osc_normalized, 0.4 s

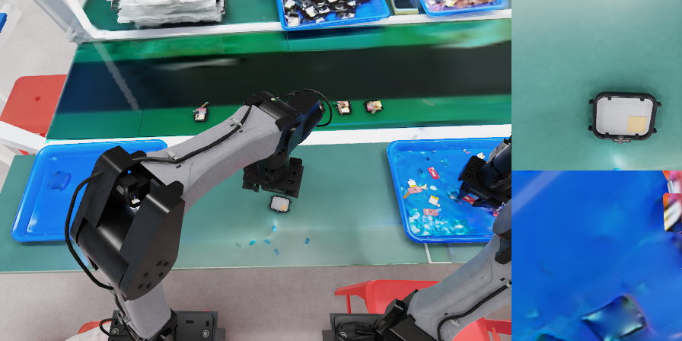R 273 -430 28, -2 -2 -100, -61 -79 3, 29. L 273 -1 82, 1 1 -100, -20 -98 -1, 62. Camera -3 0 702, 46 5 -89, 2 -100 -5

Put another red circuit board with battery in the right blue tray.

[-0.002, 0.001, 0.001, -0.001, 0.001, 0.007, 0.50, 0.007, -0.005, -0.001, -0.005, -0.006, 0.004, -0.35]
